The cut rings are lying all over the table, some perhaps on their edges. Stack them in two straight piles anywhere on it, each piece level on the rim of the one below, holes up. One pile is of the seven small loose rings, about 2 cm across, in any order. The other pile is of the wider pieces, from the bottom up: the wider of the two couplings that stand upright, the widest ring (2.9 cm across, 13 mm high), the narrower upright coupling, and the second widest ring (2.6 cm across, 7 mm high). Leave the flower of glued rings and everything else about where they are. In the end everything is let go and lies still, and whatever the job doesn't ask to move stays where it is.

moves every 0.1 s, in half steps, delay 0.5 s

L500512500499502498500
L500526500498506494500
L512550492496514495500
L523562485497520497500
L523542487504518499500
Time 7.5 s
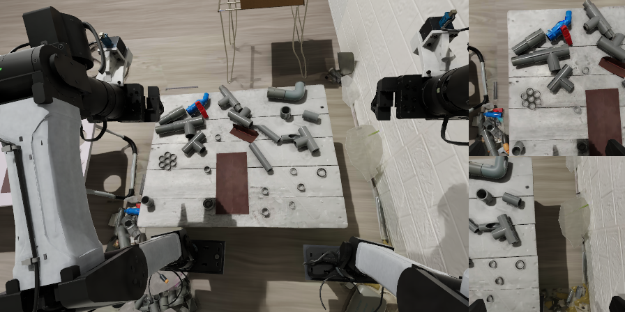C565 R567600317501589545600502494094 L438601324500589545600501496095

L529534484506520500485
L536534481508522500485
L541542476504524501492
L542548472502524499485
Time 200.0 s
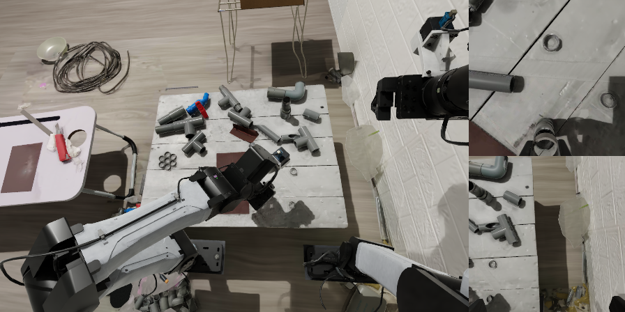C565 R567600317501589545600501494094 L504657297539587530562499421020

L490520494
L490520494
L490518494
L491516496
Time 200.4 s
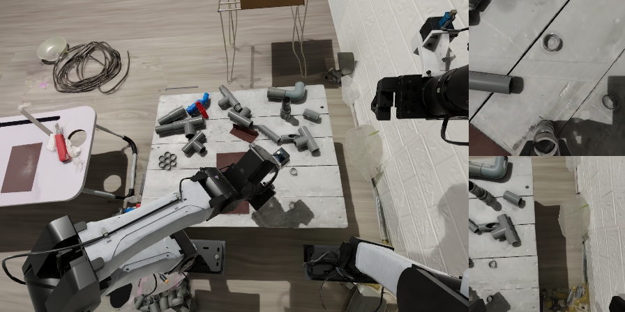C565 R567600317501589545600501494094 L505658297539587530561499421020

L491516496
L490516494
L488516495
L488516495
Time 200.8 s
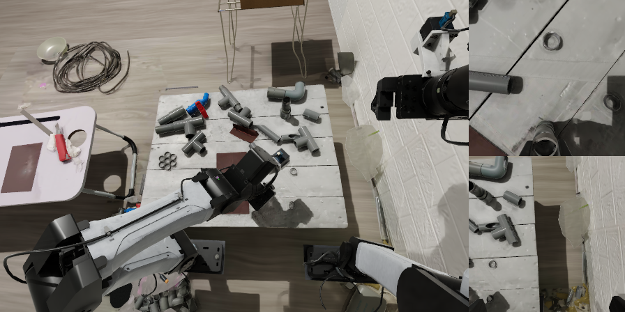C565 R567600317501589545600501494094 L505659297539587530561499421020

L490514494
L490514494
L490514494
L488514495
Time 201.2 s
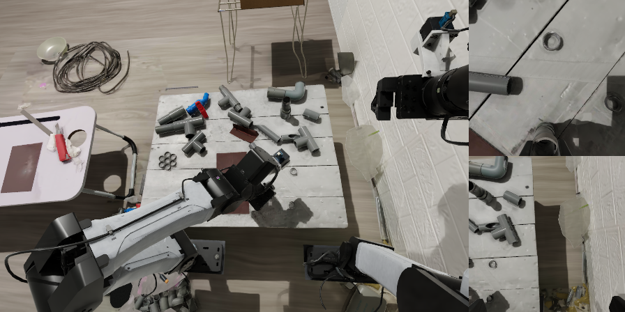C565 R567600317501589545600501494094 L505660297539587530561499421020

L488512495
L488512495
L488512495
L488512495
L488512495
L491510496
L495504497
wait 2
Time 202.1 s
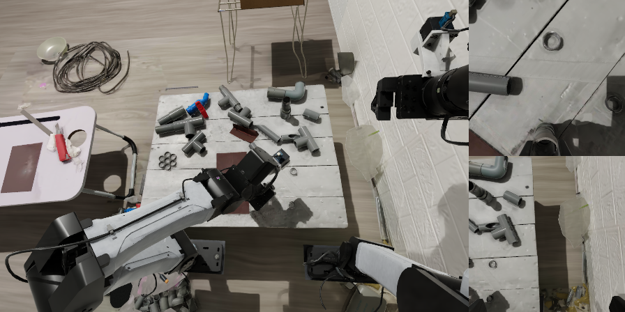C565 R567600317501589545600501494094 L505660297539587530562499421020

hold
L500498500501500498515
L500498500501500498515
L500498500502500499510
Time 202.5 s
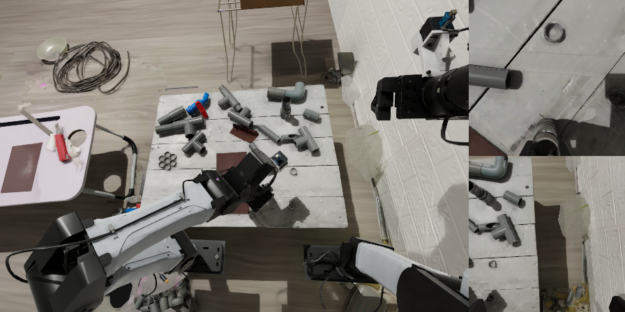C565 R567600317501589545600501494094 L504662297538588529562499421020

L501496502
L502494501
L502494501
L502482501
L501468502
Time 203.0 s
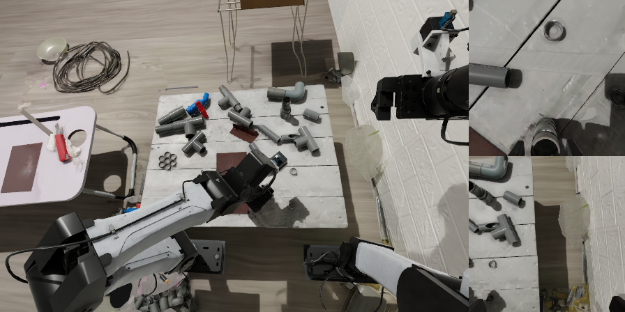C565 R567600317501589545600501494094 L503662297538588529562499421034

L501458502
L503450503
L503458503
L500470500
L498480499
L498484499
L501484502
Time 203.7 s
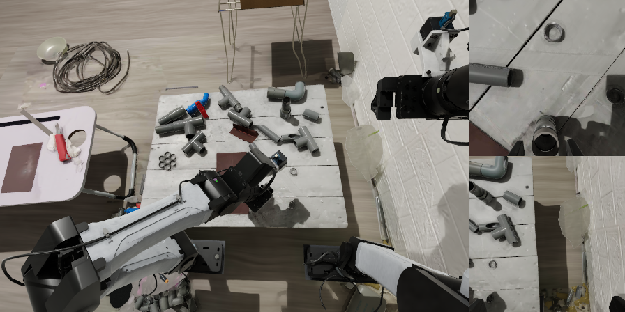C565 R567600317501589545600501494094 L503661296538588529562499421034

L503482503
L503482503
L503482503
L505482503
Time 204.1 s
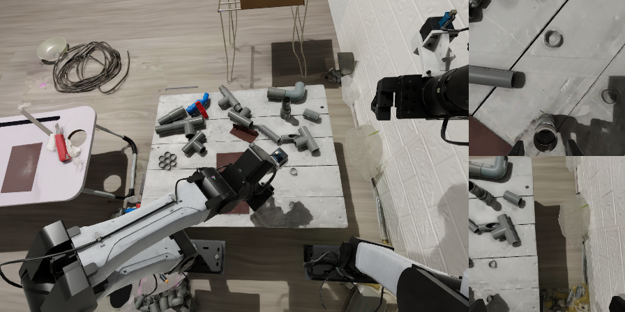C565 R567600317501589545600501494094 L503657296538588529562499421034

L505482505
L505482505
L505482505
L505482505
L505482505
L503484503
L501492502
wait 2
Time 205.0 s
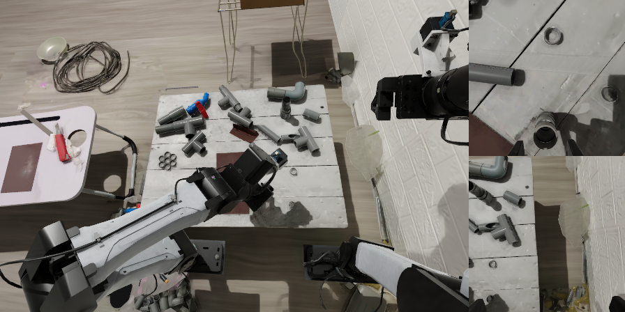C565 R567600317501589545600501494094 L503657296538588529562499421034

hold
L500490500
L500480500
L513472509500502500500
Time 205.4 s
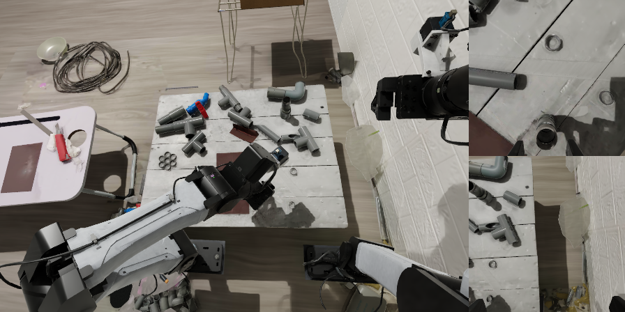C565 R567600317501589545600501494094 L504655297538587530562500421034

L523468516
L538490523
L542518523
L542544523497502503500
L549546528
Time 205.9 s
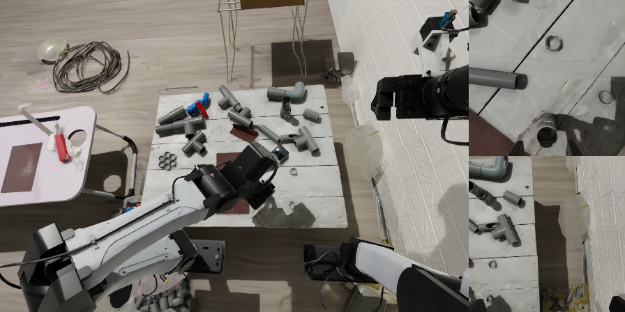C565 R567600317501589545600501494094 L504654297538588530562500422034

L555538532503504495500
L557532534504504493500
L544516525504502493500
L541514522504502493500
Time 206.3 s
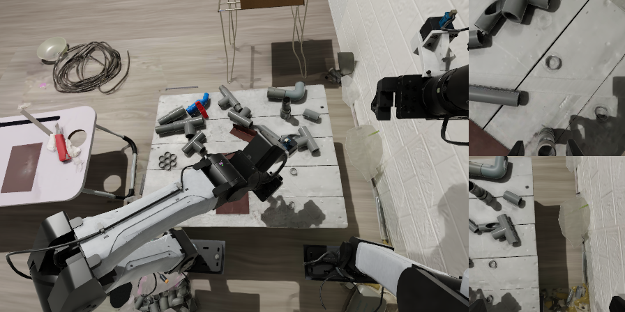C565 R567600317501589545600501494094 L508650301538587530562500421034

L538514518504502493500
L533518515503502495500
L529522513
L524518512
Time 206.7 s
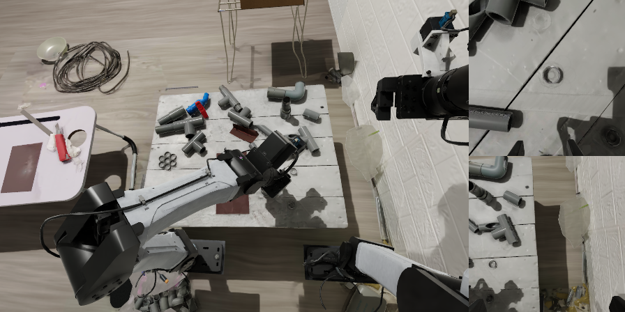C565 R567600317501589545600501494094 L514659304536589527561500421034

L524516512
L521514509
L519514507
L519516507
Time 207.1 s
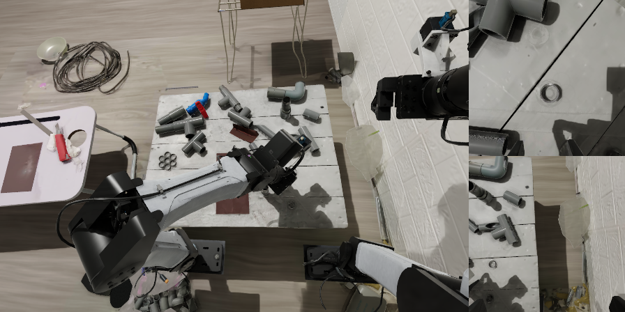C565 R567600317501589545600501494094 L518661307537588528561500421034

L516514506
L514514504
L512512505
L511510503
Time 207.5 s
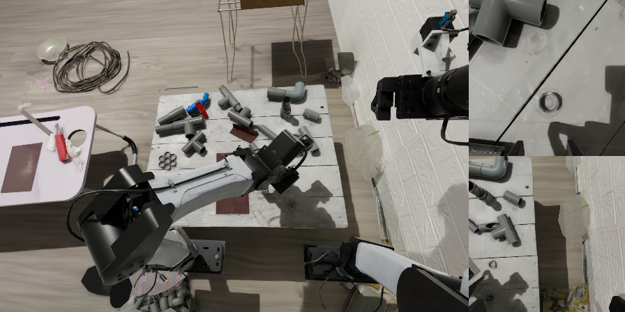C565 R567600317501589545600501494094 L520663308538588528560500420034

L509512502
L509510502
L507510502
L506510500
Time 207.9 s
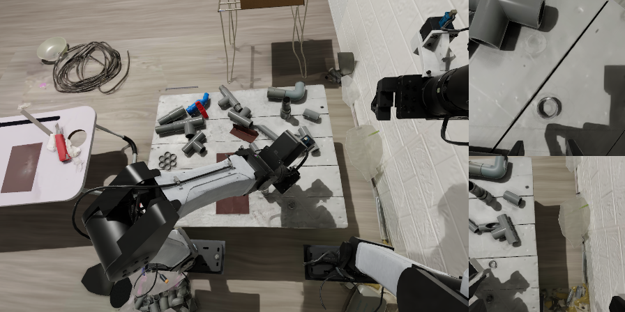C565 R567600317501589545600501494094 L521665308538588528560500420034

L506510500
L506510500
L506510500
L506510500
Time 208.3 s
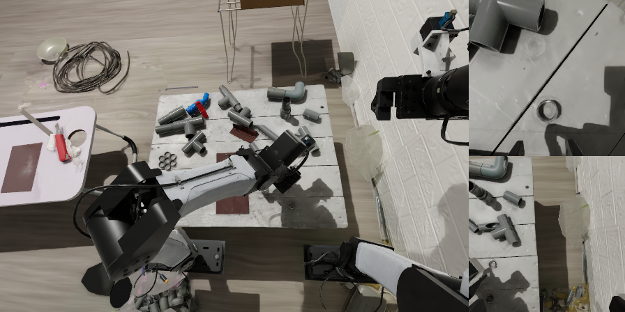C565 R567600317501589545600501494094 L521665309539588529560500420034

L504508501
L502506499
hold
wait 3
L505510503
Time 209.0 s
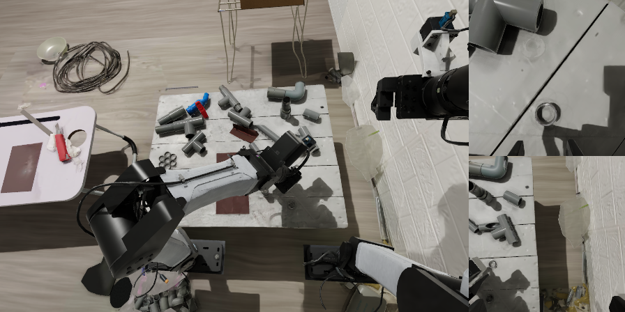C565 R567600317501589545600501494094 L522666309539588529560500420034

L508516506
L510520507
L515518510
L515506510
L516504512
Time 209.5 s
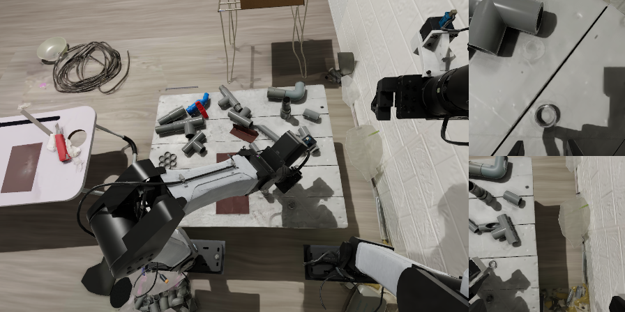C565 R567600317501589545600501494094 L522666309539587529560499420034

L516502512
L513502511
L512506511
L512506511
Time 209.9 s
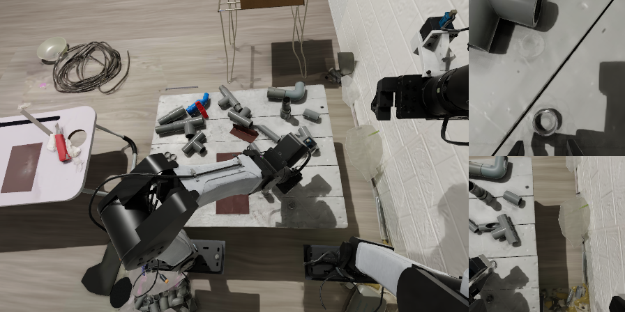C565 R567600317501589545600501494094 L523670309537588528560499420034

L512506511
L511504509
L508502506
L503502503
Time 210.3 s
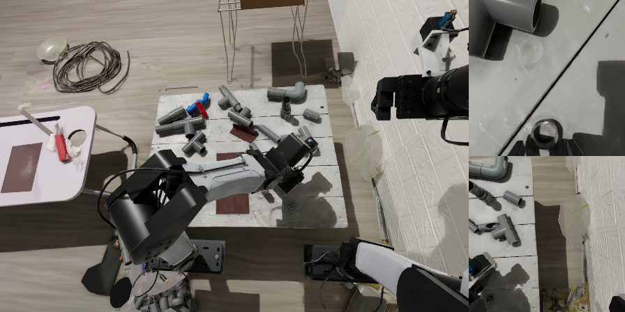C565 R567600317501589545600501494094 L524671310538588528560499420034

hold
hold
hold
L501502502500502500495
